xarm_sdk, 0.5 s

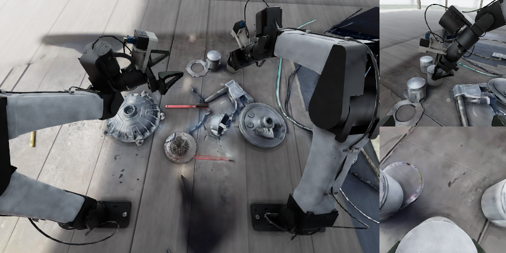R 561 -177 48, 54 29 -79, 48 -88 0, 57. L 406 56 186, 47 -88 -9, -88 -47 3, 91. Camera 52 -5 548, 39 2 -92, 1 -100 -1
right.set_servo_cartesian([560.7, -176.6, 48.2, -180.0, -37.7, 28.6])
right.set_gripper_position(529)
left.set_servo_cartesian([406.0, 55.9, 186.3, 162.5, -84.9, -44.4])
left.set_gripper_position(842)

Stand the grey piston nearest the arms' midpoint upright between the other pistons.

right.set_servo_cartesian([560.0, -177.2, 40.1, -180.2, -36.8, 27.6])
right.set_gripper_position(214)
left.set_servo_cartesian([406.0, 55.9, 186.7, 163.6, -85.0, -45.5])
left.set_gripper_position(847)
